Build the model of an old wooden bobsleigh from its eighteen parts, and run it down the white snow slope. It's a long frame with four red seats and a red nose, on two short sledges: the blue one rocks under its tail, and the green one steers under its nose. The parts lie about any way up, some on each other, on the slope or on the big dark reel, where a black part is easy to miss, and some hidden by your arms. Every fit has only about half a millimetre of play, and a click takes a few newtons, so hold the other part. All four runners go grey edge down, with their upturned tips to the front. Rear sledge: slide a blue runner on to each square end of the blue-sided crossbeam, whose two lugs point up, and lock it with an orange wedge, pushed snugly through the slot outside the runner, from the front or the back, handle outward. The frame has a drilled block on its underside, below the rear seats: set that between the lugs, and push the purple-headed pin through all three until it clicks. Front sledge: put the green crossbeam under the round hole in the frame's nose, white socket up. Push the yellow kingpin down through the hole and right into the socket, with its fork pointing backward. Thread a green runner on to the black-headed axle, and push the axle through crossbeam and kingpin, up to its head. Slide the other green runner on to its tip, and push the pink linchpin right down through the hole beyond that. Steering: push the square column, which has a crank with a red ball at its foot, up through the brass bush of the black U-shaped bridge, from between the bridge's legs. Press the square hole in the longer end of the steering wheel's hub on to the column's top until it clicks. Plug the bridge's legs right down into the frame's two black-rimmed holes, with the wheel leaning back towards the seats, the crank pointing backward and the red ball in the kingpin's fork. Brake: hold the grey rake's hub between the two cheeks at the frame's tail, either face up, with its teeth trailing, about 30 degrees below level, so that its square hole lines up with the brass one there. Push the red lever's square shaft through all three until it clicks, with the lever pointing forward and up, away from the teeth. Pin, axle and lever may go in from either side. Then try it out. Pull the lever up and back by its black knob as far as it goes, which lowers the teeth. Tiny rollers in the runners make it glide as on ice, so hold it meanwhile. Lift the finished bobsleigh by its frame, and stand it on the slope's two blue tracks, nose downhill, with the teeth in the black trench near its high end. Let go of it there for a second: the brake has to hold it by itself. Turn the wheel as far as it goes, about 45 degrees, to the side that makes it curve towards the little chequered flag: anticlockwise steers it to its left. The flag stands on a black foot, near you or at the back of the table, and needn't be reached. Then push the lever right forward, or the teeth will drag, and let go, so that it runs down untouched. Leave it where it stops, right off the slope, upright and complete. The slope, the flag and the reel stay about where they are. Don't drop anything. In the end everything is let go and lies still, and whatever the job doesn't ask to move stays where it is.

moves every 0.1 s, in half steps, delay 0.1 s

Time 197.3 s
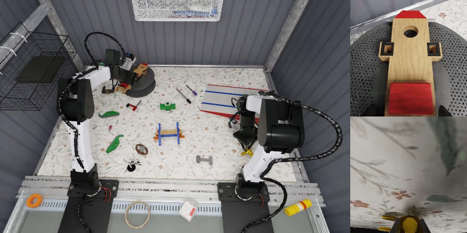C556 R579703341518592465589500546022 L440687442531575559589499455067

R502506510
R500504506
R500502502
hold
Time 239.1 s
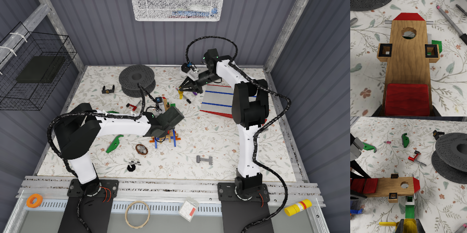C556 R502667402414550496495500600013 L484690376499569573599490510048

L518488501502502502490
L520484501
L524480501
L524480503506502498490
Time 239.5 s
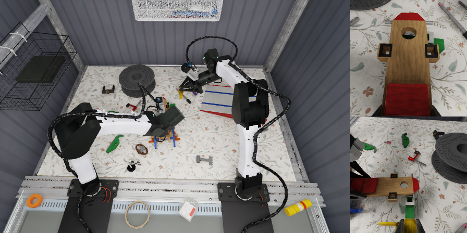C556 R502667402414550496495500600013 L483690376498570572599492510048

L524480505506500496490
L522482509508500492490
L519484511508498490490
L519486511507498488490
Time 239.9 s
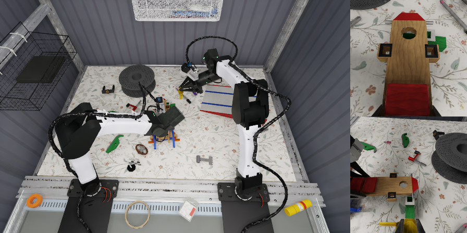C556 R502667402414550496495500600013 L483690375497571571599495510048

L518488509509500486490
L520490509509500484490
L520490509509500484490
L520492509507500486490
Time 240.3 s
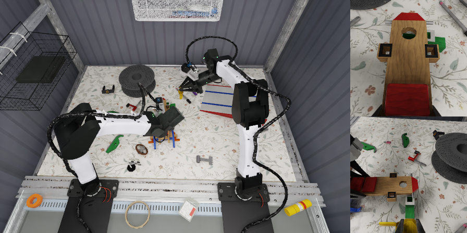C556 R502667402414550496495500600013 L483690375498570571599493510048

L520492509505500488490
L520492507505500488490
L520490507505500488490
L520492507506500490490
L520492507506500490490
L520492507506500490490
L520492507506500490490
L520492507506500490490
L520492507506500490490
L520492507506500490490
L518492507506500490490
L518492507506500490490
L518492505504500490490
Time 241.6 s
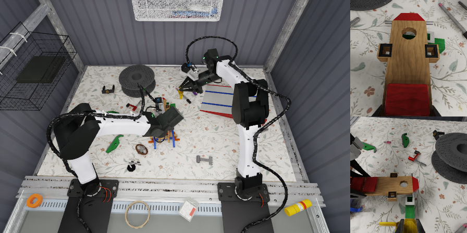C556 R502667402414550496495500600013 L483690376498569572599492510048

L518492505504500490490
L520492505504500490490
L520492505504500490490
L518492505504500490490
L516492505504500490490
L514492505504500490490
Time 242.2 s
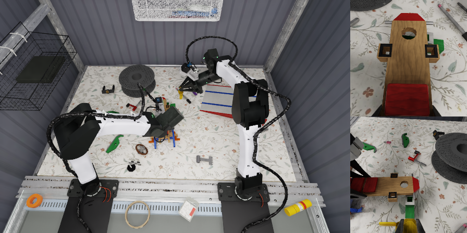C556 R502667402414550496495500600013 L483690376499569572599491510048

L512492503502500492490
L508492504502498494490
L504492504
L504492504
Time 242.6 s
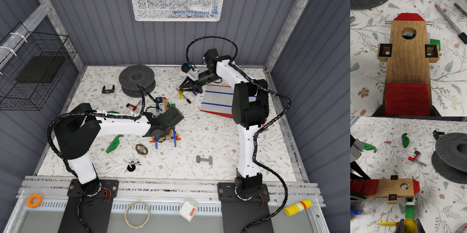C556 R502667402414550496495500600013 L484690376501569573599489509048

L502492504
L504492504
L504492504
L504492504
L502492502
L500492502
L498494502
L496494502
L496494502
L496494500
L494494500
L494494500
L492494498
L490494498
L488496499
L488496499
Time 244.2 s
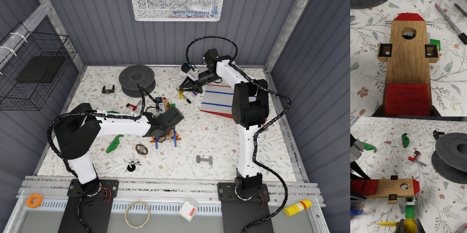C556 R502667402414550496495500600013 L484690376501569573599488510048

L486496499
L486496499
L486496497
L486496497
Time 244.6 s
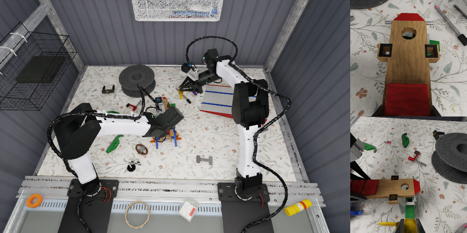C556 R502667402414550496495500600013 L484690376502568573599487510048

L486496497
L486496497
L488496499
L492494500
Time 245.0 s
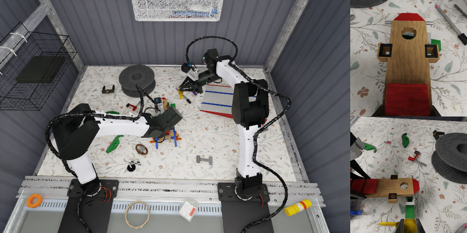C556 R502667402414550496495500600013 L484690376502569573599486510048

L498490502
L500490502
L500490502
L502492502
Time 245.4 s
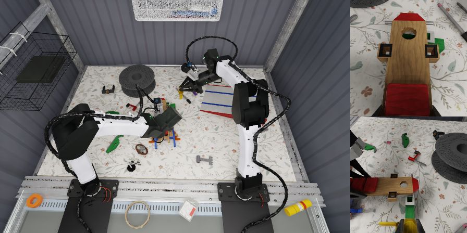C556 R502667402414550496495500600013 L483691376501569572599488510048

L502494502
L502496502
L502496504
L502496504
L502496502
L502496502
L502496502
L502496502
L502496502
L502496502
L502496502
L502496502
L502496502
L502496502
L502496502
L502498502
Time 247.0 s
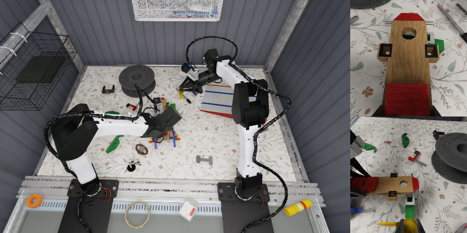C556 R502667402414550496495500600013 L482690376501569573599488510048

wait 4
L500502500
L498502500
L496504500
L496504500
L494506498
L492508498
L490510498
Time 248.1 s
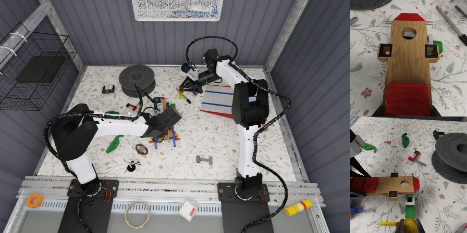C556 R502667402414550496495500600013 L483690376502568573599487510048

L488510497
L486512497
L484514495
L482516495
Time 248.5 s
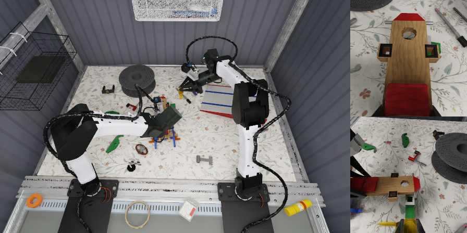C556 R502667402414550496495500600013 L483689376502568574598486510048

L482520493
L482520493
L484518495
L484516495
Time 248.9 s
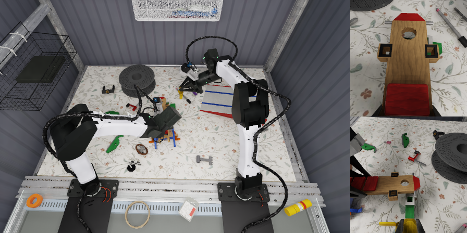C556 R502667402414550496495500600013 L483690376502568574598486510048

L484516495
L486516495
L488514495
L494510496
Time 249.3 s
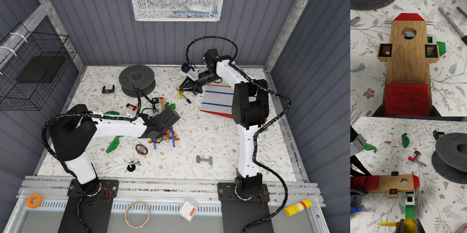C556 R502667402414550496495500600013 L481690376502568574599486510048

L498506496
L498506496
L498506496
L498506496
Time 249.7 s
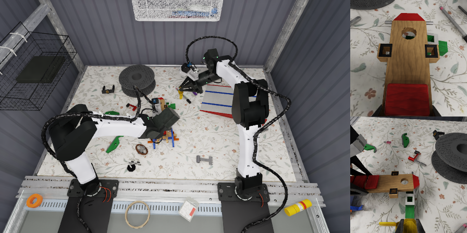C556 R502667402414550496495500600013 L481691376502568574599487510048

L498504498
L500506498
L500504498
L500504498
L500504498
L500504498
L500504498
L500504498
L500504498
L500504498
L500504498
hold
L500504498
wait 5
L498504498
L498504498
L496506498
L496506498
L496508498
L494510498
L496508498
L496508498
L494508498
L494510498
L496508498
L496508498
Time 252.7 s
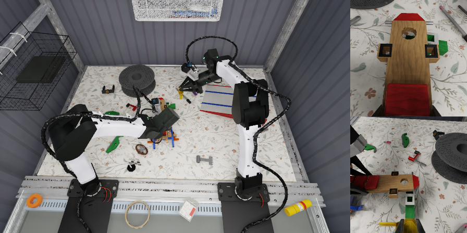C556 R502667402414550496495500600013 L481691376502568574599486510048

L496508498
L496508498
L496508498
L494508498
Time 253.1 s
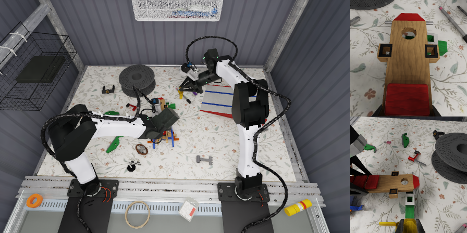C556 R502667402414550496495500600013 L481691376502567574599486509048

L496508498
L496508496
L496510496
L496508496
L496508496
L496508496
L496508496
L494508496
L494508496
L496508494498500504490
L498508494496502506490
L498508494496500508490
L498508494496500510490
L498508494497500512490
L496508494497500516490
L496508494497500518490
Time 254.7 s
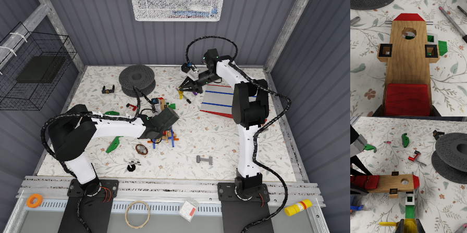C556 R502667402414550496495500600013 L481691376502567574599486509048

L494508496497500520490
L494506496497500520490
L494506496499500522490
L496504496499500522490
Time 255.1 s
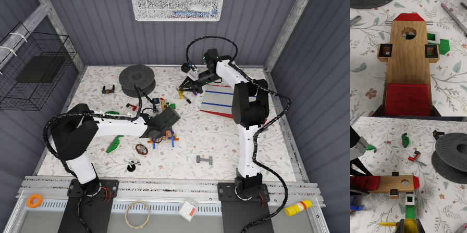C556 R502667402414550496495500600013 L481692376500569572599490510048

L496502498501500520490
L496498498501500518490
L498492502505500514490
L502486504504500508490
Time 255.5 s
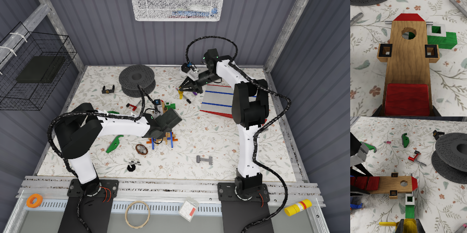C556 R502667402414550496495500600013 L480694375496570571599496510048

L504488504504500508490
L506486504
L506488504
L506488504
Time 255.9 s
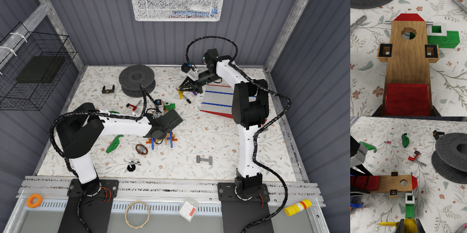C556 R502667402414550496495500600013 L479694375492570571600501510048

L506490504
L506490504
L506490506
L506490506504500496490
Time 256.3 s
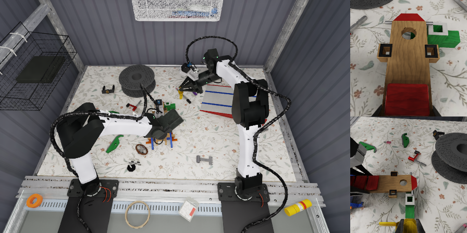C556 R502667402414550496495500600013 L479693375492570571600502509048

L506490506504500496490
L504490506504498496490
L506490506504498494490
L504492506504498496490
L504492504
L504494504
L504494504
L504496502
L502496502
hold
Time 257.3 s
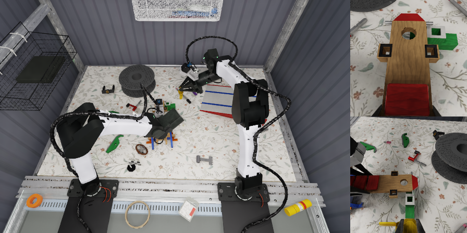C556 R502667402414550496495500600013 L480693375492569572600502510048

hold
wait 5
L500498498
L500498494504500498490
L500498492506498500490
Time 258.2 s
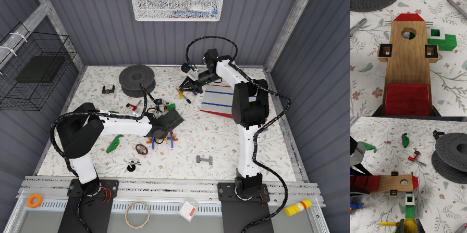C556 R502667402414550496495500600013 L480692375492569572599501510048

L498498490506498500490
L494502490
L490504492504498502490
L488508493
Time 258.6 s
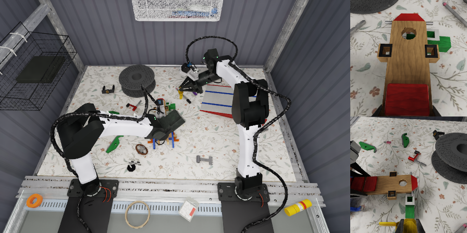C556 R502667402414550496495500600013 L481691375493567574599499510048

L488512493
L488514493
L488516493
L488516493
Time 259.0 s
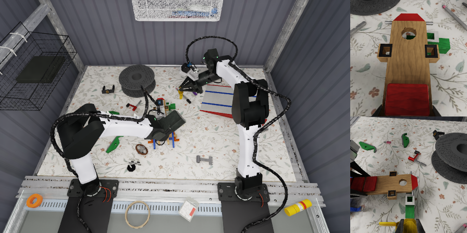C556 R502667402414550496495500600013 L481691375493566575599498511048

L488514493
L486516491
L486516491
L488512493
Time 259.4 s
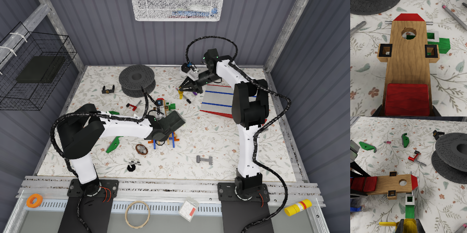C556 R502667402414550496495500600013 L481692375493565575599498511048

L492506496
L494504496
L494504496
L494504498
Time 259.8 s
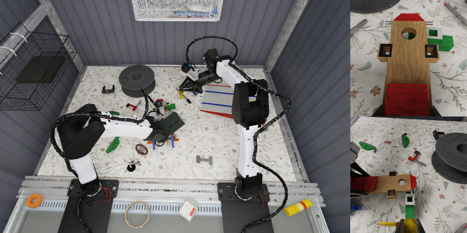C556 R502667402414550496495500600013 L481693374493565575599499511048

L496504498
L496504498
L496504498
L496504498
L496504498
L496504498
L498504498
L498504498
L498504498
L498504498
L498504498
L498504498
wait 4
L498504496498498502490
L500504494
L504502500
L508502508
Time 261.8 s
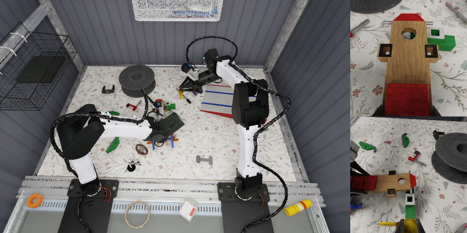C556 R502667402414550496495500600013 L480693374492565575599499512048

L515502513500502500490
L523502517
L531500521500506498490
L535500522500508498490
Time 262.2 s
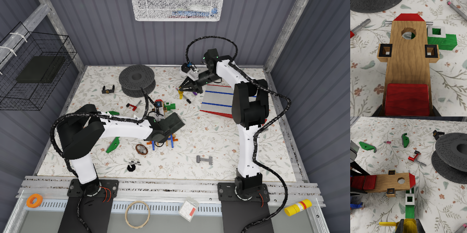C556 R502667402414550496495500600013 L480693374491566575599500512048

L537502524500508496490
L539502524502508496490
L543502524502510494490
L545502524502510492490
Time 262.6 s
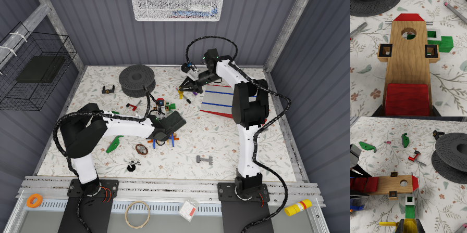C556 R502667402414550496495500600013 L481692376491565575599503510048

L541502522500508492490
L543502522500508492490
L545502522500510492490
L541504520500510492490
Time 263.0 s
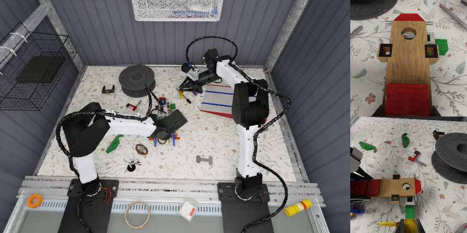C556 R502667402414550496495500600013 L483692377492565576600503508048

L537504518500508490490
L535504514500508490490
L535504512498506490490
L535504512498506490490
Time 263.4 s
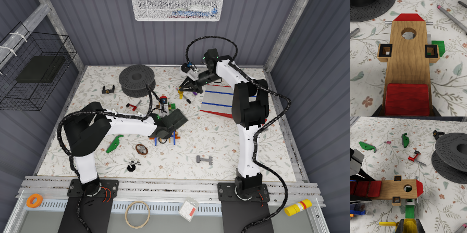C556 R502667402414550496495500600013 L484692378492565576600504507048

L533504513498506490490
L526504509500506492490
L518502505500504494490
L512502501
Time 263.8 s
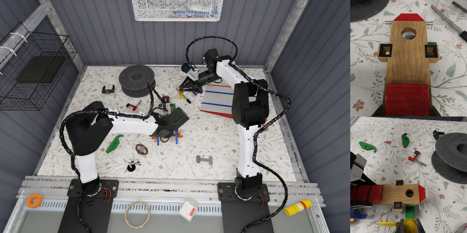C556 R502667402414550496495500600013 L487693380496565576600501505048

L508502500
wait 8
L500504500498500500490
L500506498496502500490
L502506498
L502506496
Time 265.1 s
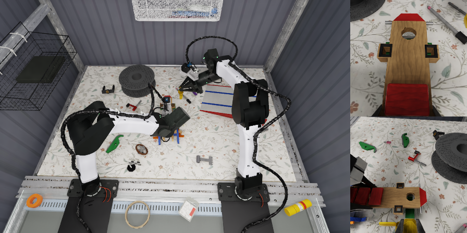C556 R502667402414550496495500600013 L488693380497565576600500504048

L502506494
L502506494
L502506496
L500506496
L500506496
L500506496
L500506496
L500506496
L500506496
L500506496
L498506496
L498506496
L498506496
L498506496
L498506496
L498506496
L498506496
L498504496
L502506494496500500490
L504506492
L502506494
L500504496
L498504496
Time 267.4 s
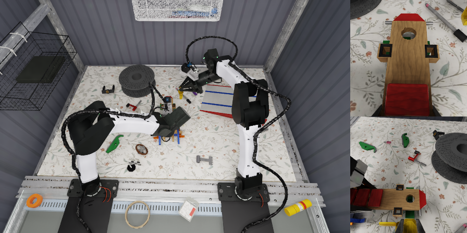C556 R502667402414550496495500600013 L489693380498566575600500503048

L498504496
L498504496
L498504496
L496504496
L498504496
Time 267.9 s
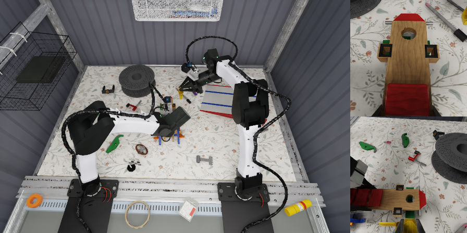C556 R502667402414550496495500600013 L489693380498567575600499503048

L498504498
L498504498
L498504498
L498504498
L498504498
L498504498
L498504498
L498504498
L498504498
L498504498
L498504498498496502490
L498504498
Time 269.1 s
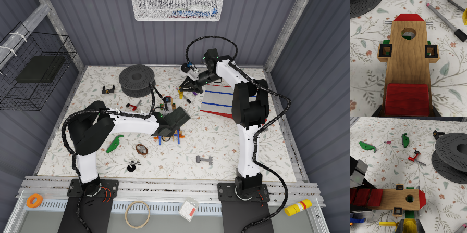C556 R502667402414550496495500600013 L489693380498567574600499504048

hold
hold
hold
hold
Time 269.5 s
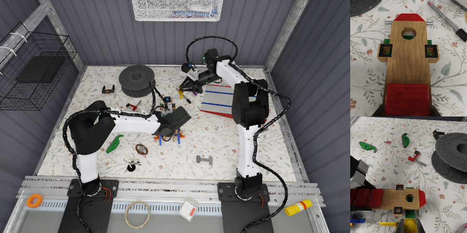C556 R502667402414550496495500600013 L489693380496567574600499505048

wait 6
L496502502500498500490
L496502502498498500490
L496504502
L496504502496498500490
L496502502
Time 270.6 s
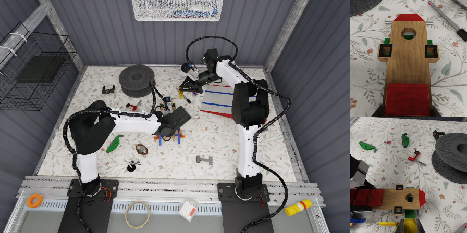C556 R502667402414550496495500600013 L489693380496568573600500506048

L496502502
hold
hold
hold
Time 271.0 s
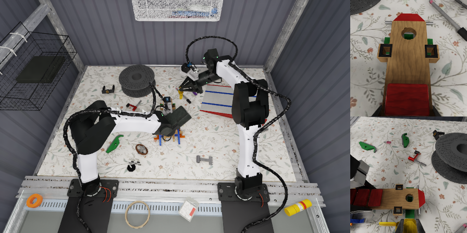C556 R502667402414550496495500600013 L489694379496568573600500506048

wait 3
L500502502500500500523
L500500502500500500523
L500500502500500500520
L496484506
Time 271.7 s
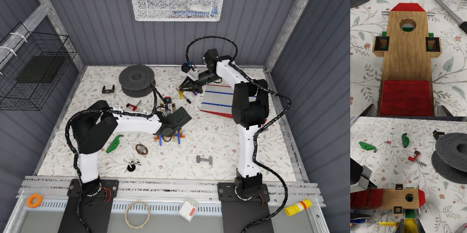C556 R502667402414550496495500600013 L489696379496570571600500506069

L498484504
L496486504
L498486504
L498486504
L498486504
L498486504
L498488504
L498488504
L498488504
L498488504
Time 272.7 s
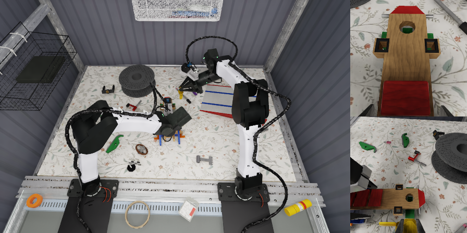C556 R502667402414550496495500600013 L489695379496570571600500506069

L498492504
L498496502
hold
hold
